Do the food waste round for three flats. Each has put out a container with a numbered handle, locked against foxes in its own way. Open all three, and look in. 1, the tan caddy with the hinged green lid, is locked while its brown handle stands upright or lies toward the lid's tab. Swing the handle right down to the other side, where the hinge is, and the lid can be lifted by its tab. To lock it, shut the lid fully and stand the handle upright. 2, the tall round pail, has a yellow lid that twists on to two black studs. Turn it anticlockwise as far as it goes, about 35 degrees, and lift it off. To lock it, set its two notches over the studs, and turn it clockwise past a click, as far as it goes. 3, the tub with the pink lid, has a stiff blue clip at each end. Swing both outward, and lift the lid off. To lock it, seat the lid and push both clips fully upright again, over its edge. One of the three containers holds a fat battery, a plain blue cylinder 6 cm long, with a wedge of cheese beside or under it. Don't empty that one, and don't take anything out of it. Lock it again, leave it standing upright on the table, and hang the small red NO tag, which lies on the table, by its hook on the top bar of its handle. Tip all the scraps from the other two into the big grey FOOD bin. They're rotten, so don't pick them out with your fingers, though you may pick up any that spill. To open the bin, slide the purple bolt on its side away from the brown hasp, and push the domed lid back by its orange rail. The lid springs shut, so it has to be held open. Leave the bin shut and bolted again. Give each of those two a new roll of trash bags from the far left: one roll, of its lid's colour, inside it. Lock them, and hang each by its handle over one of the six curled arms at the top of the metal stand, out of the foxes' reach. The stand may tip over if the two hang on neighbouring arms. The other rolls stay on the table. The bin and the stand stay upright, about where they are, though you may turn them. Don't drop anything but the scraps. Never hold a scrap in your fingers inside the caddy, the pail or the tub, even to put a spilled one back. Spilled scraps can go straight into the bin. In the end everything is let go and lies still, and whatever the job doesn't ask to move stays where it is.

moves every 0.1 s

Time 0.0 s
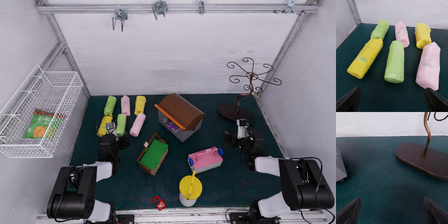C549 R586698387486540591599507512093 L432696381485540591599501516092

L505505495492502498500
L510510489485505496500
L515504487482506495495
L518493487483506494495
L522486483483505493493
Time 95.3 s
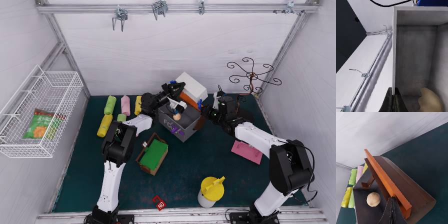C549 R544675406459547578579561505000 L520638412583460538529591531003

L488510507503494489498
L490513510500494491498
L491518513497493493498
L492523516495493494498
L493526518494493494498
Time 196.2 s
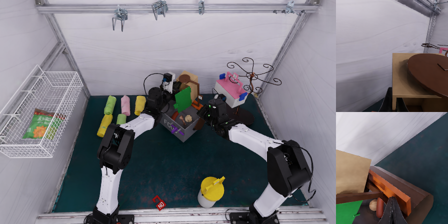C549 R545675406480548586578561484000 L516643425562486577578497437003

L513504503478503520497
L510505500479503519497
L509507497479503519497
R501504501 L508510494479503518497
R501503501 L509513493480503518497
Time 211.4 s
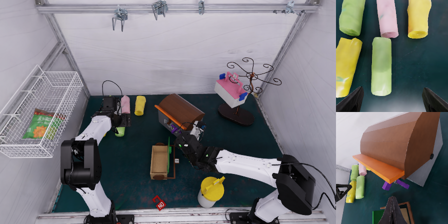C549 R516679369481548586578561483000 L436692399501581558600496504085

L486512509502498504500
L487513506500498503500
L486515505499497503500
L485516504499497503500
L486516504499497503500
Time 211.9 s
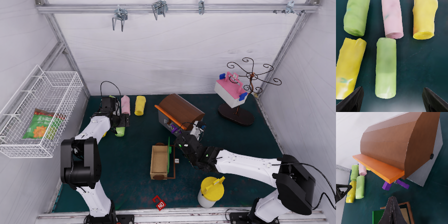C549 R516679369481548586578561483000 L434693400499581558600497505085

L487515504499498502500
L489513505499498502500
L492511505
L494510505
L494509505
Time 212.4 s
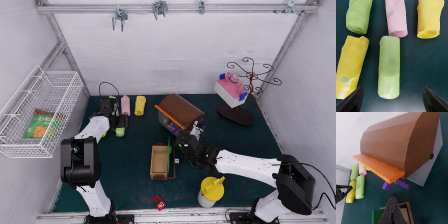C549 R516679369481548586578561483000 L432695400498582557600497507085

L494509505
L494507504
L495504503
L497500502
hold
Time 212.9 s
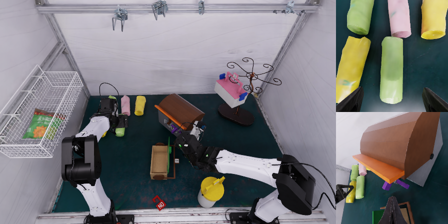C549 R516679369481548586578561483000 L430697401497582557600499507085

hold
hold
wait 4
R514502500498497493500 L500509508502500500500
R528503500496494485500 L500516516504500501500
R541501500495492482500 L499520517503500500500
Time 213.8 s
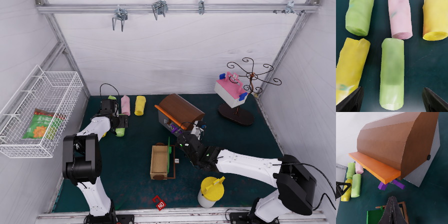C549 R520680369482551584582555484000 L430700403496581558600499508085

R550495500495493482500 L500518515
R550491498495492484500 L500512513
R537494496496492487500 L500505511504501500500
R536497498496495489500 L500506511503501500495
R537498502496497490500 L501509510502501500495
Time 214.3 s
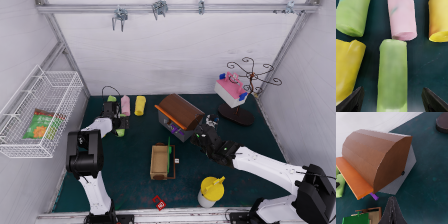C549 R537677371487556582590542486000 L430706406496581559600500507082

R543495506496500492500 L501513510
R534493504497499494500 L500509509
R527488506499501497500 L501510508500500500500
R524484511501503500500 L501513507499500500500
R517485509502503501500 L501510506
